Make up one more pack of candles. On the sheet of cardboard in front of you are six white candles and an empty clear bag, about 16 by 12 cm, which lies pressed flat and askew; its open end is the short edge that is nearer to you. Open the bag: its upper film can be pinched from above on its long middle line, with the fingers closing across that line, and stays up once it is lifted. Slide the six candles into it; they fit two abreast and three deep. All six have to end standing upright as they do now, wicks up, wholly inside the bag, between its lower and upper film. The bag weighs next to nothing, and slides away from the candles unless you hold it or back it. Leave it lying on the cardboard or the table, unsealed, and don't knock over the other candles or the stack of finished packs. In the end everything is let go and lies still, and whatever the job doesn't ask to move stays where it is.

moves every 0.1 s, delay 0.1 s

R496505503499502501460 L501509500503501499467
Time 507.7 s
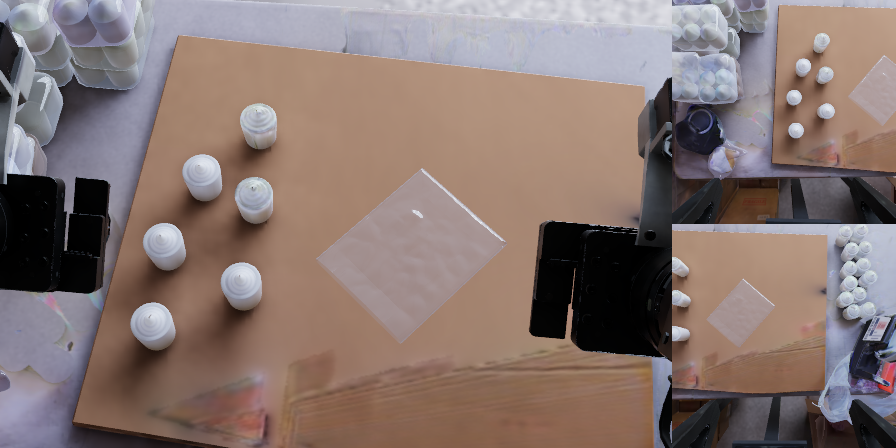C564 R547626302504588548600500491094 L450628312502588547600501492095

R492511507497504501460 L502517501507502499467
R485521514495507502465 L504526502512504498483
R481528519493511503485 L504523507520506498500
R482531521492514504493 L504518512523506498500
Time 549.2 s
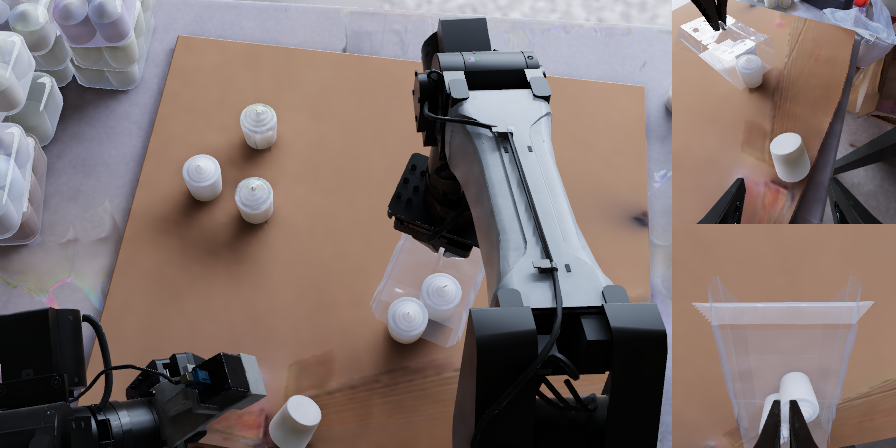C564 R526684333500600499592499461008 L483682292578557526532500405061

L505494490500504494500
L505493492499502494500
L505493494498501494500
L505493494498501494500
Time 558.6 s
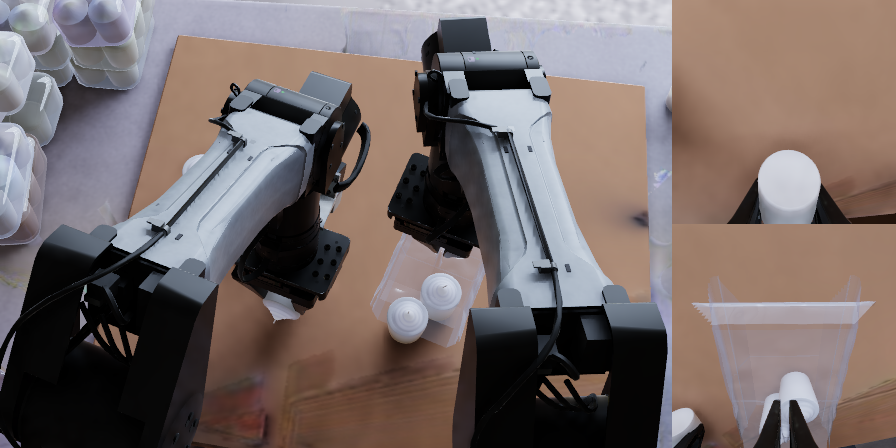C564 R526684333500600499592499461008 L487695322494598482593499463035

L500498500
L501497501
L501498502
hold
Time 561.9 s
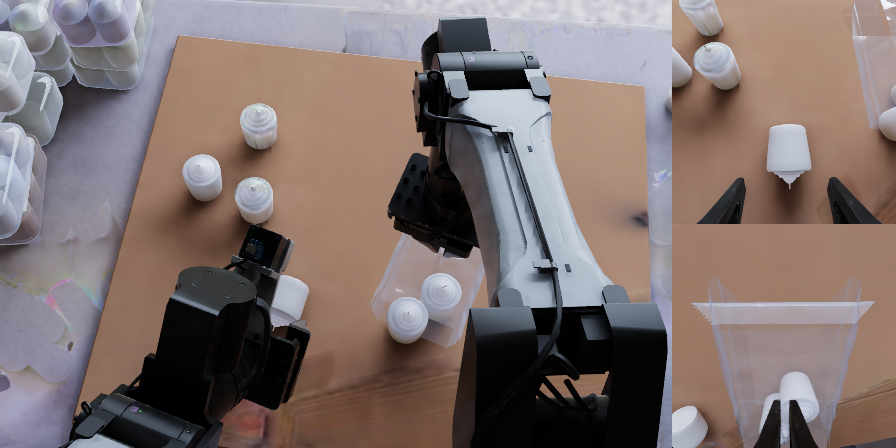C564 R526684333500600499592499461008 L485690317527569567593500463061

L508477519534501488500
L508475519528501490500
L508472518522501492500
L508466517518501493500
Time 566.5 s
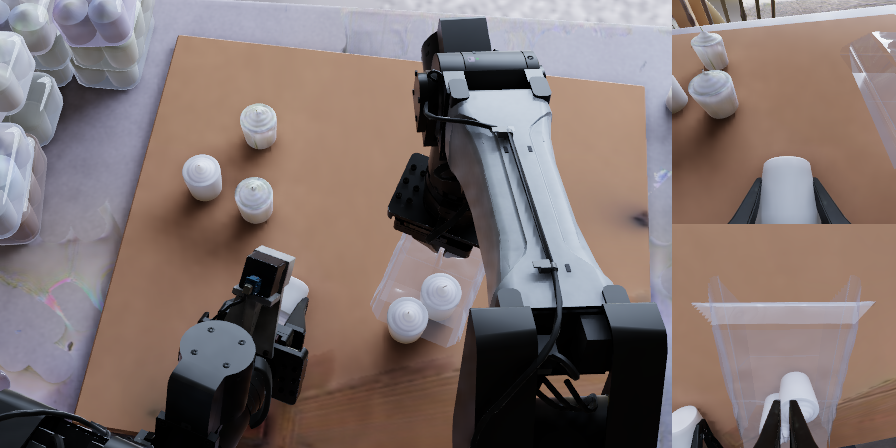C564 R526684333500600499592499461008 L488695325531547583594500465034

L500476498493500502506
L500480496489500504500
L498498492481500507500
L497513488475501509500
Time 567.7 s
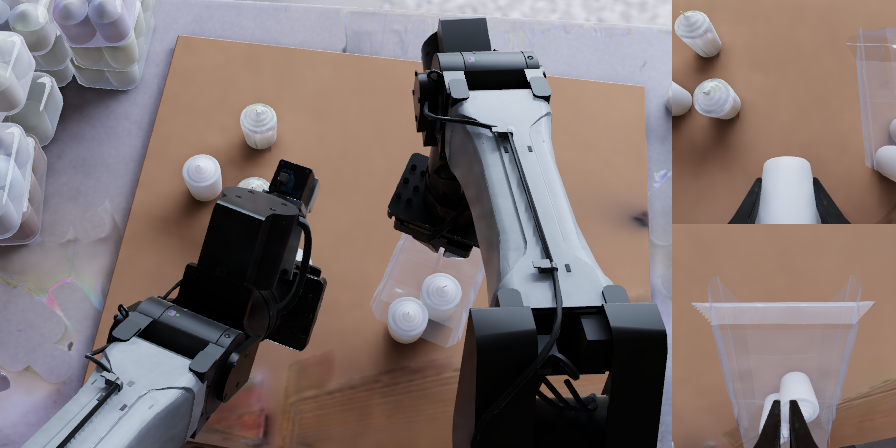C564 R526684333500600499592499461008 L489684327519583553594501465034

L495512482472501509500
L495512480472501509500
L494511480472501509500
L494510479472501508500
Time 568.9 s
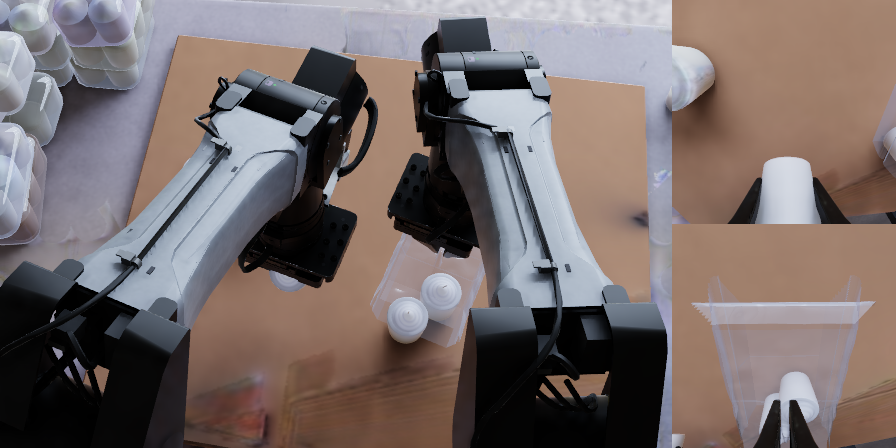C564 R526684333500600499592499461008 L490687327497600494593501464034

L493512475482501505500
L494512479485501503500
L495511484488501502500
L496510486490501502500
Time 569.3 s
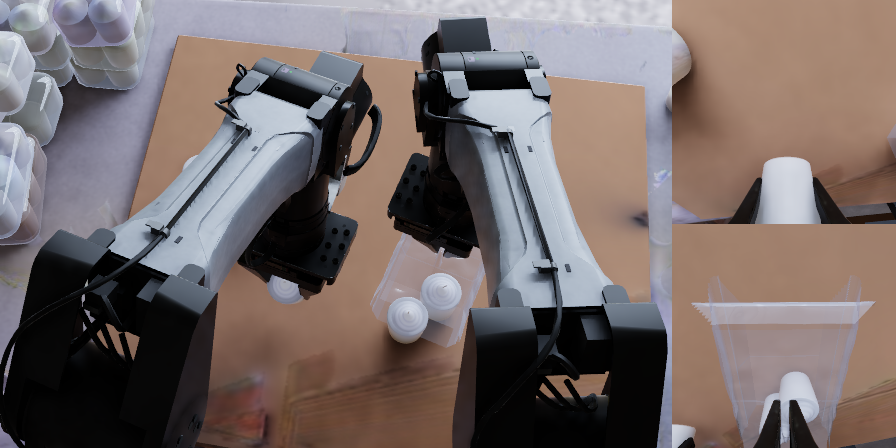C564 R526684333500600499592499461008 L489690325493599485593501464034

L497510487491501502500
L497511488491501502500
L497509488491501502500
L497507489492501501500
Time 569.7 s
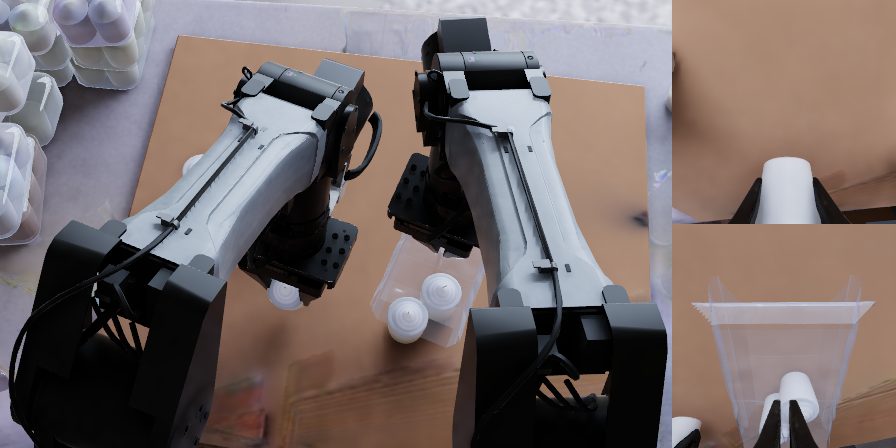C564 R526684333500600499592499461008 L489693324492598482593501464034

L497504489493501501500
L497502489493501501500
L497502489493501501500
L497502489493501501500
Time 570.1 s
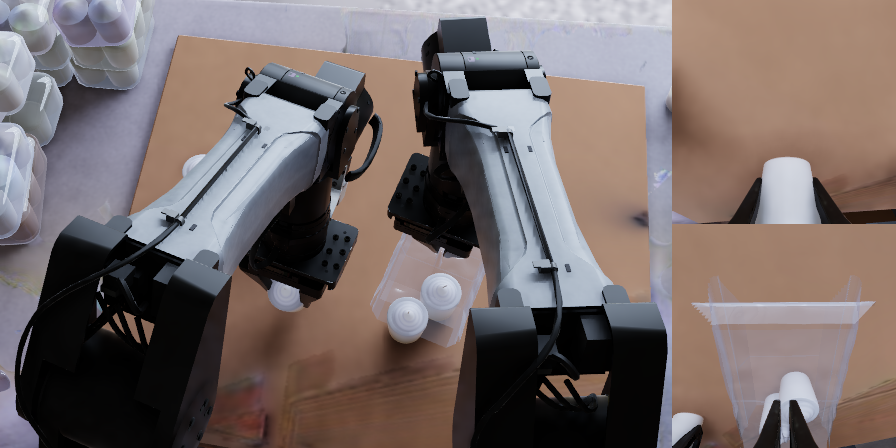C564 R526684333500600499592499461008 L489693324492598481593501464034

L497502489494501501500
L498501491495501500500
L498500494497501500500
L499500496
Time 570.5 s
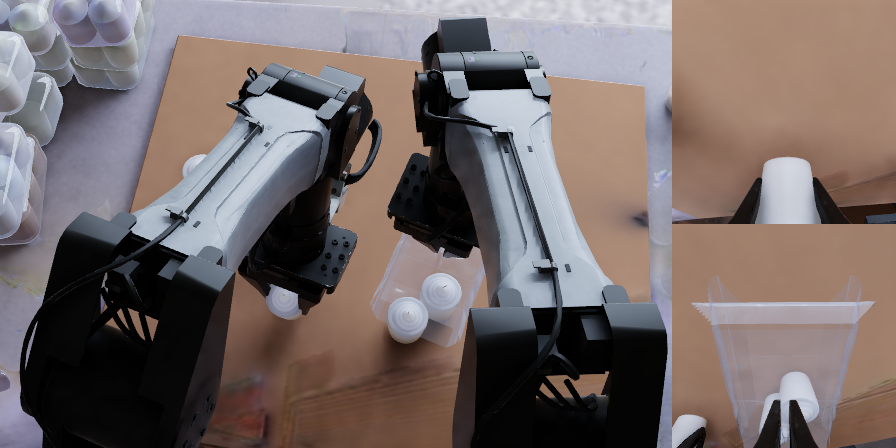C564 R526684333500600499592499461008 L489694322491597477593499463034

L499501498
hold
hold
hold
L499502500500500500516
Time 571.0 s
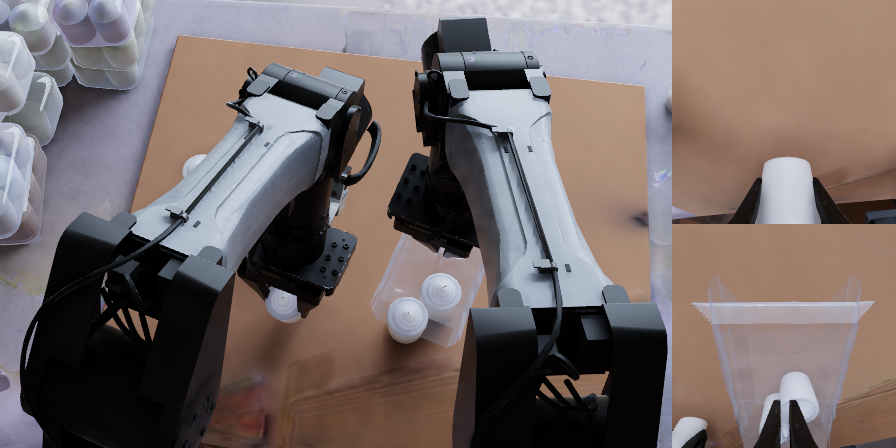C564 R526684333500600499592499461008 L488694322491597476593499463034

L499502500500500500516
L499502500500500500510
L499502500
L500493500505500499512
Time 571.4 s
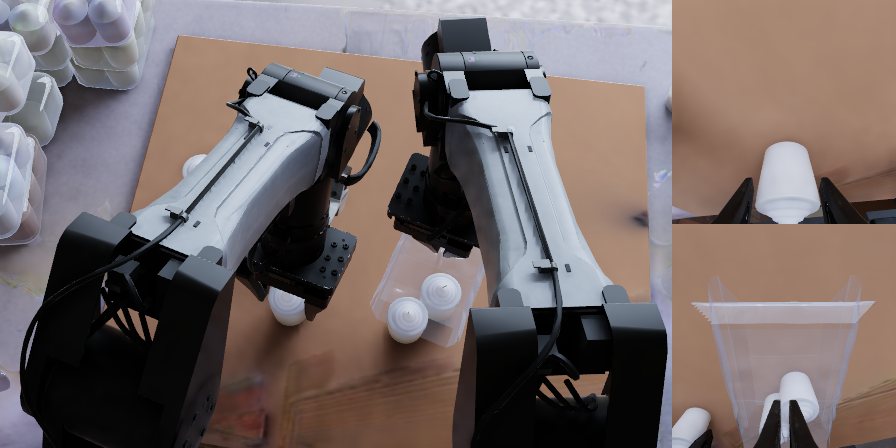C564 R526684333500600499592499461008 L488694321491597476593499463050

L500483501510500497512
L501473502517500494506
L502461507524500492500
L504465511528500490500
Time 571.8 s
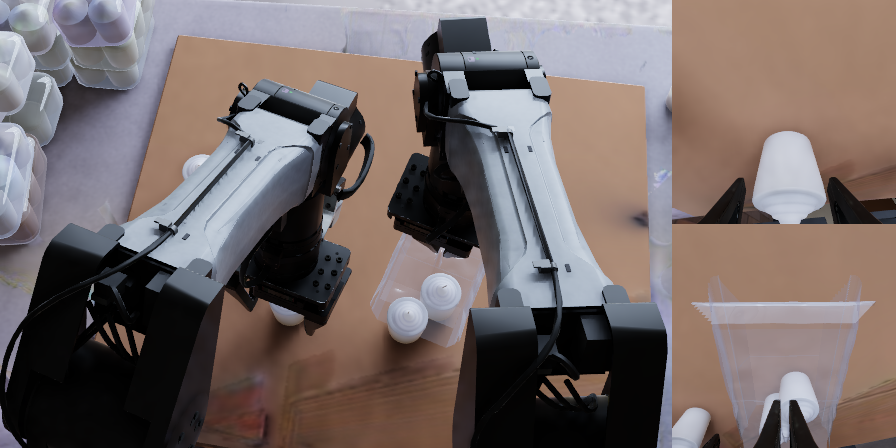C564 R526684333500600499592499461008 L487692318493598479593499463061

L505476513528500490500
L505486513527500490500
L506489515528500490500
L506486518530500489500
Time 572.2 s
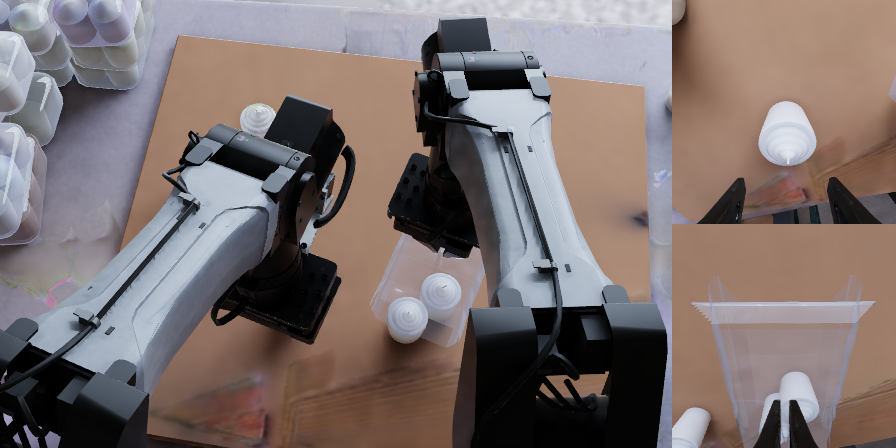C564 R526684333500600499592499461008 L486688315501600501593499462061

L508482520532500489500
L508480522533500488500
L508479522532500488500
L509479522532500488500
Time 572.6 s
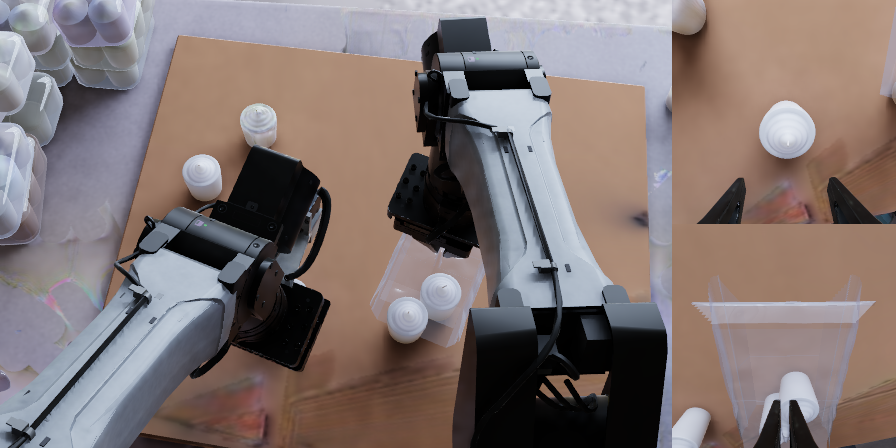C564 R526684333500600499592499461008 L485688314510597523593499462061

L509477522533500488500
L509477522533500488500
L509475523534500488500
L509473524534500488500
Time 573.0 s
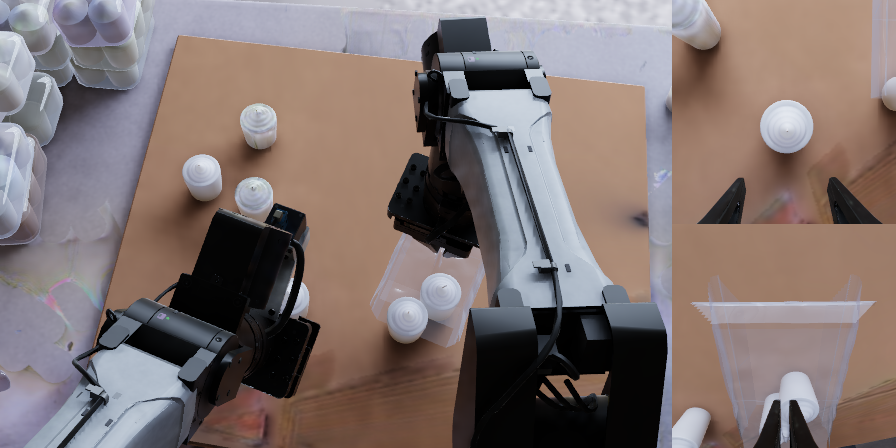C564 R526684333500600499592499461008 L485689313517590540592499462061

L509471524535500487500
L510469524535500487500
L509468523535500487500
L509468524536500487500
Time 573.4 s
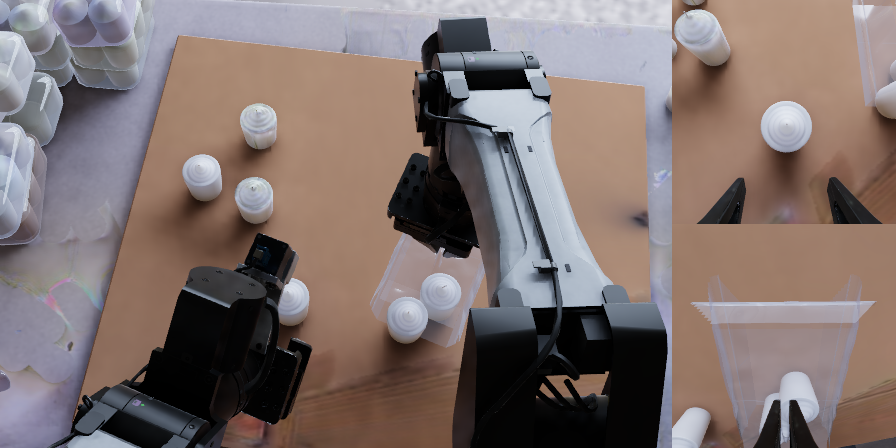C564 R526684333500600499592499461008 L485691313525576560592499462061

L509468523536500487500
L510467524537500486500
L510464525538500486500
L510462524532500488500
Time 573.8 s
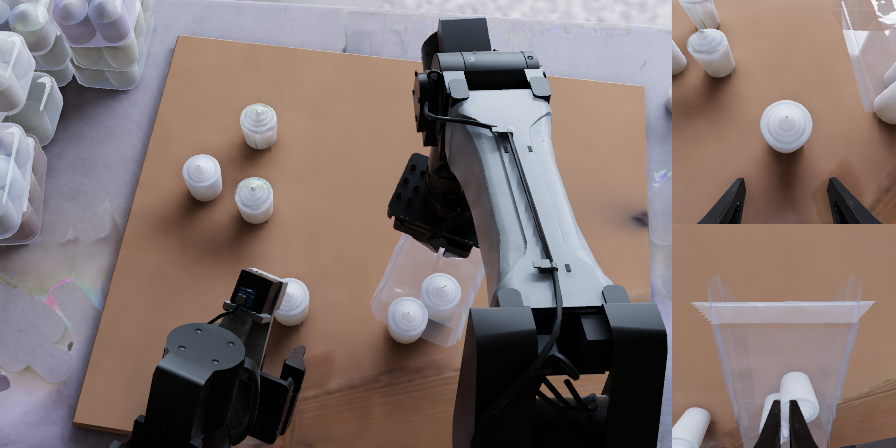C564 R525684333500600499592499461008 L485694313530563572592500462061

L509456523527500490500
L509450524524500491500
L508459518519500493500
L506468513514500495500
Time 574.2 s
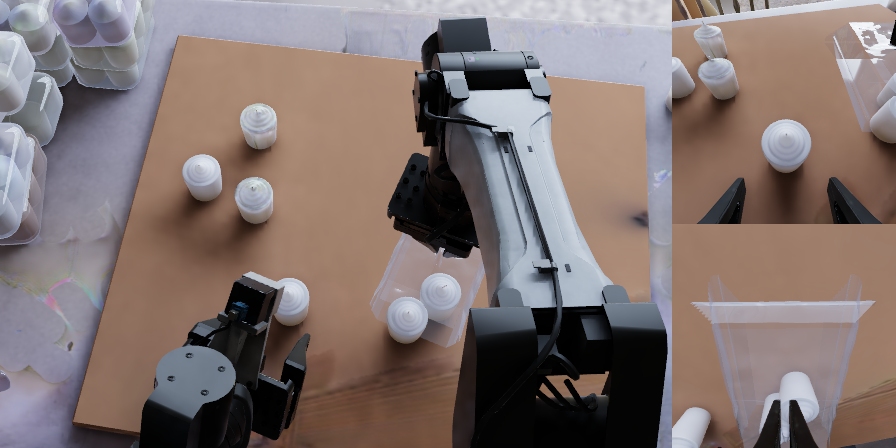C564 R525684333500600499592499461008 L486691316534549580592500462061

L505473511511500495500
L503478508509500496500
L503481507508500497500
L503486505506500498500
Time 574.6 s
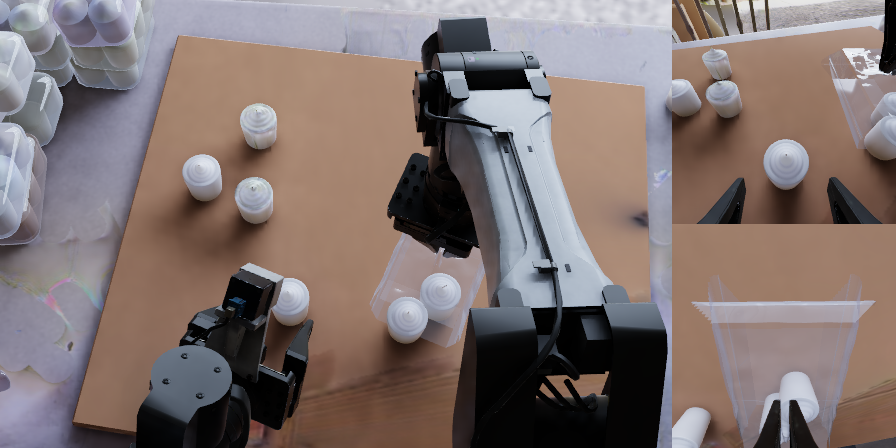C564 R525684333500600499592499461008 L487686318535542584592500461061

L502492503503500498500
L500497501
hold
hold
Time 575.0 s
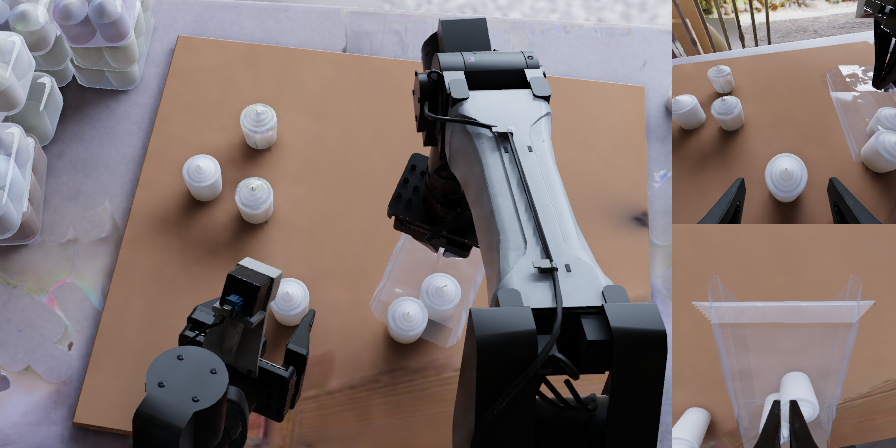C564 R525684333500600499592499461008 L487684319535539585592500461061

hold
hold
L502510504496500501500
L504516508494500502500
L505517509494500503500
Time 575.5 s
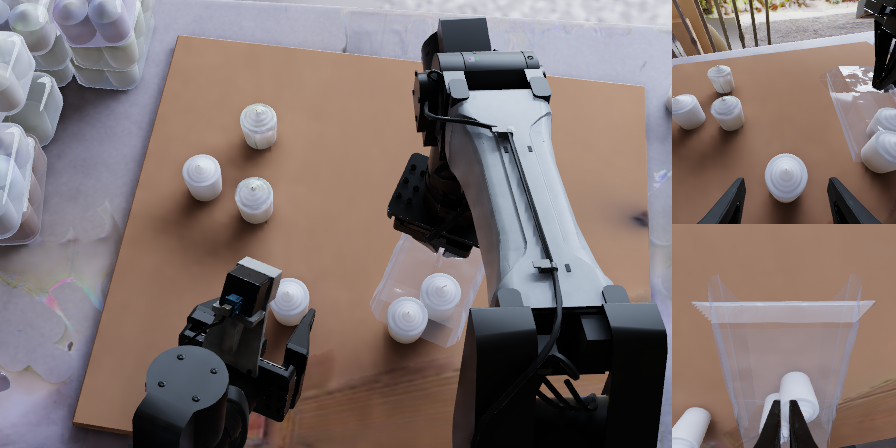C564 R525684333500600499592499461008 L488686320535542584592500462061

L504515509495500502493
L504511508496500502493
L504511508496500502495
L504511507497500502500
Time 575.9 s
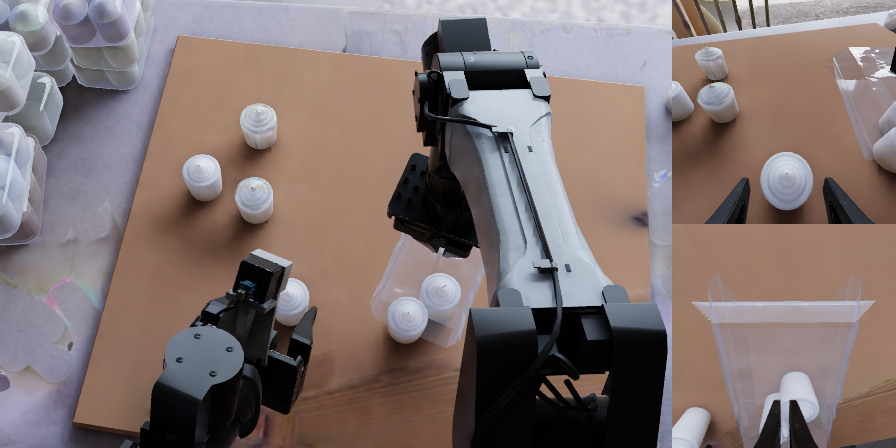C564 R525684333500600499592499461008 L489690322534546582592500462054

L503512505496500502500
L502512504496500502500
L502510505496500502500
L502512504496500502500
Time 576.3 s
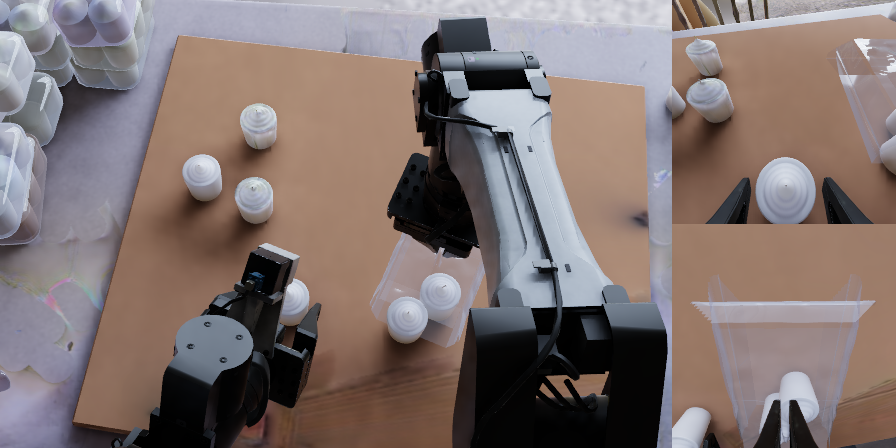C564 R525684333500600499592499461008 L490692324534549580592499461054

L501511502496500502500
L501510500497500502500
L501507500
L501506500
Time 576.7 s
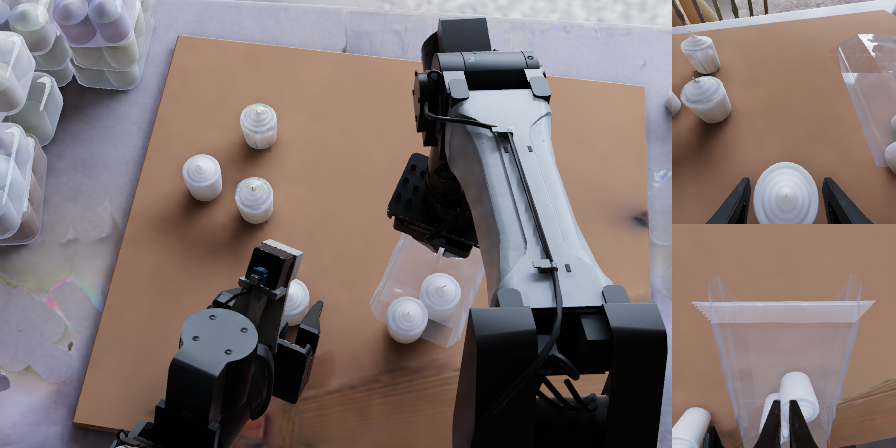C564 R525684333500600499592499461008 L490693324534550580592499461054

L500506500
L500505501
L500504501
hold
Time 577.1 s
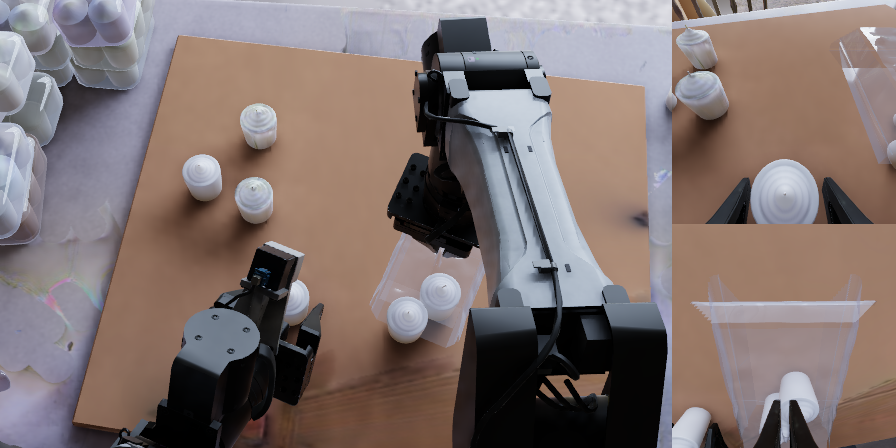C564 R525684333500600499592499461008 L490695324534552579592499461054

hold
hold
hold
hold
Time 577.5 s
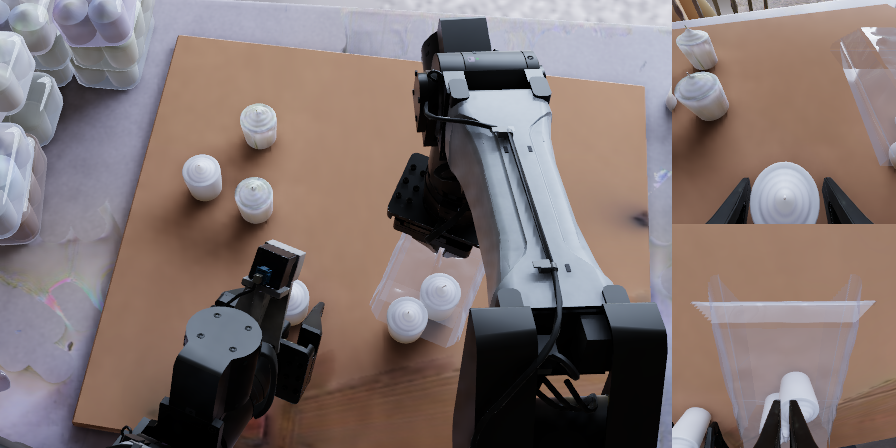C564 R525684333500600499592499461008 L490695324533551579592500461054

L500501500499500500476
L500501500499500500476
L500501500499500500488
L500502500499500500495
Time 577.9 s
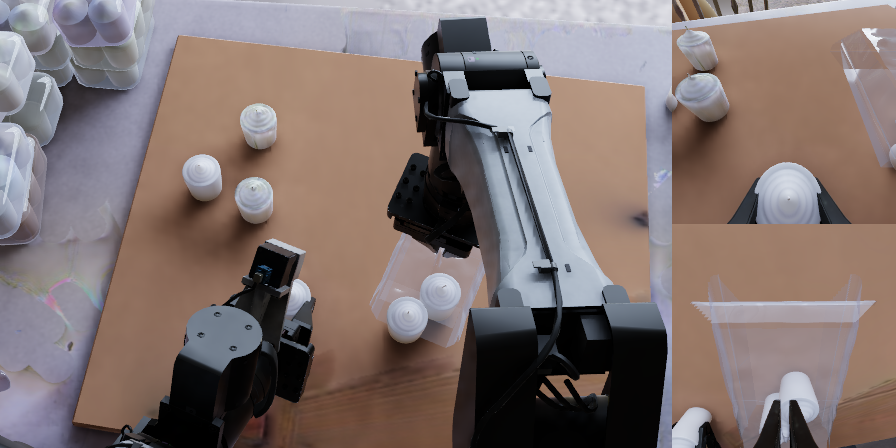C564 R525684333500600499592499461008 L490694324533551579592500462035

L500492499502500499495
L500482499506500497495
L507478487506502497506
L513476475506504497500
L523485466503505498500
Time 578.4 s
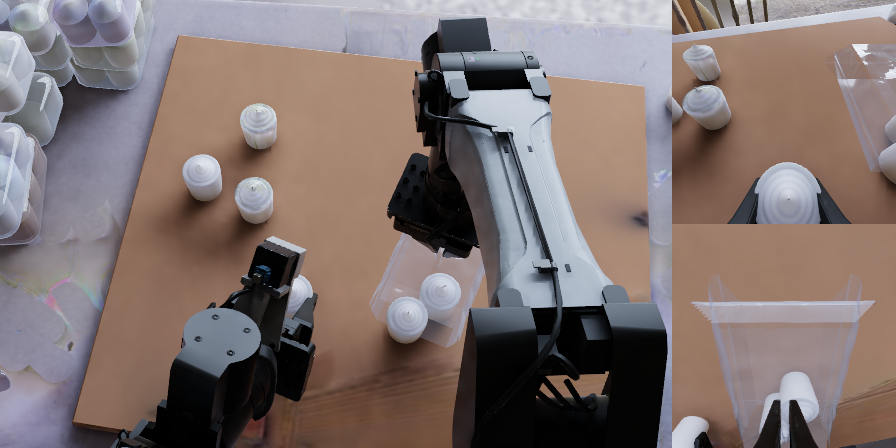C564 R525684333500600499592499461008 L492690323535547581592500460035

L526496466500505500500
L522505472497503501500
L521508477496501501500
L524507480497500501500
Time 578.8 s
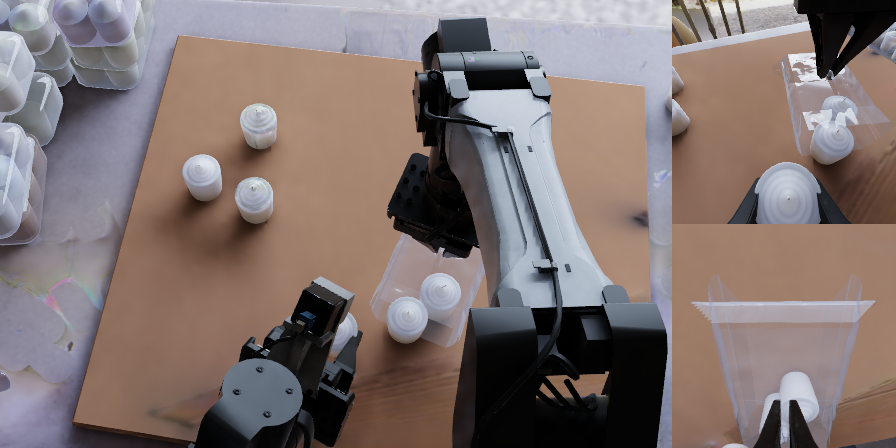C564 R525684333500600499592499461008 L503687312544545577587500450035

L522504484499500500500
L524503489499500500500
L527500491500500499500
L527498497
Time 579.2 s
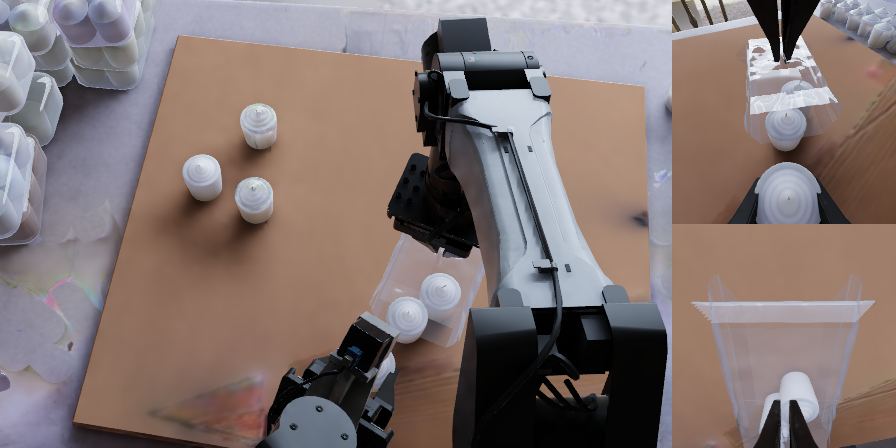C564 R525684333500600499592499461008 L513689305547548574584501445035

L522498503500499499500
L512497514500497499500
L508496519500497498500
L505498520
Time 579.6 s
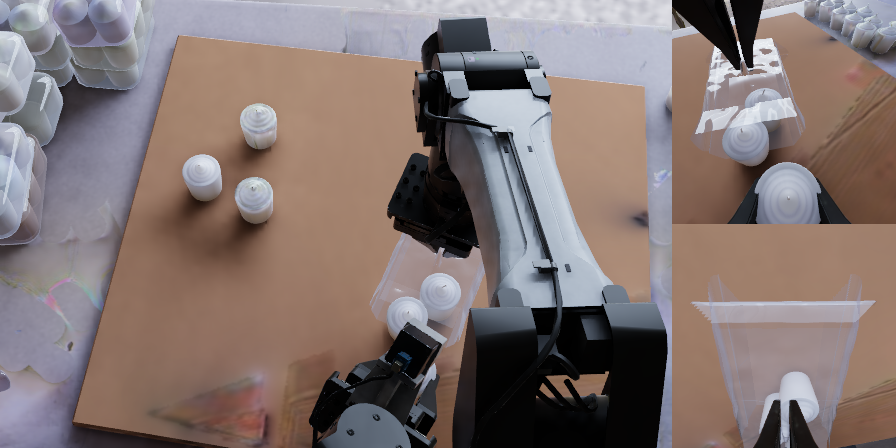C564 R525684333500600499592499461008 L520689306548549573583501444035

L503501520499498500500
L504501518
L505501517
L503501511
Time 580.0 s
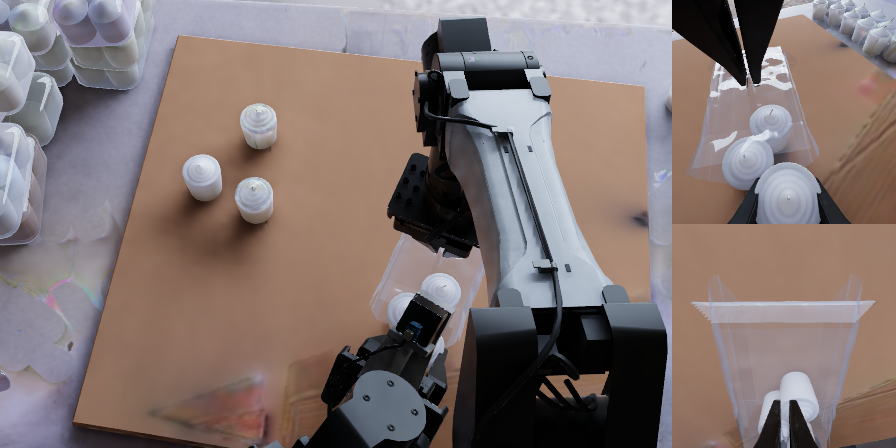C564 R525684333500600499592499461008 L522690312546550573585500447035

L502502509499502500500
L503500509
L503500510
L502502509500501501500
